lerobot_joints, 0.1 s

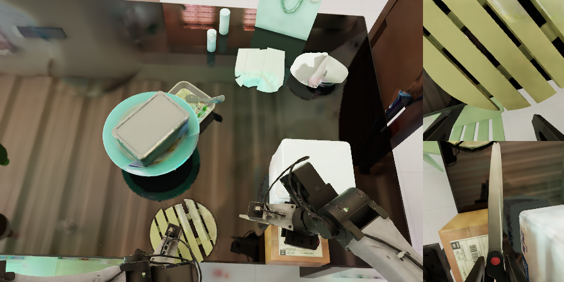R joints 36 69 58 -67 -2 -45, 178 -168 145, 13 16 -98, 98 -16 10, 25. L joints -79 76 34 -39 -14 -60, 87 113 23, 27 -8 -96, -30 -95 -1, 91. Camera 7 13 903, 44 0 -90, 3 -100 2
{"right_j1.pos": 35.7, "right_j2.pos": 68.9, "right_j3.pos": 58.2, "right_j4.pos": -67.4, "right_j5.pos": -2.3, "right_j6.pos": -45.3, "right_grip.pos": 27, "left_j1.pos": -78.6, "left_j2.pos": 75.9, "left_j3.pos": 33.7, "left_j4.pos": -39.2, "left_j5.pos": -13.6, "left_j6.pos": -59.8, "left_grip.pos": 99}

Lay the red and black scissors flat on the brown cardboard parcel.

{"right_j1.pos": 28.6, "right_j2.pos": 61.9, "right_j3.pos": 53.3, "right_j4.pos": -71.4, "right_j5.pos": -7.5, "right_j6.pos": -59.9, "right_grip.pos": 21, "left_j1.pos": -78.8, "left_j2.pos": 77.2, "left_j3.pos": 32.7, "left_j4.pos": -36.9, "left_j5.pos": -14.5, "left_j6.pos": -59.4, "left_grip.pos": 100}
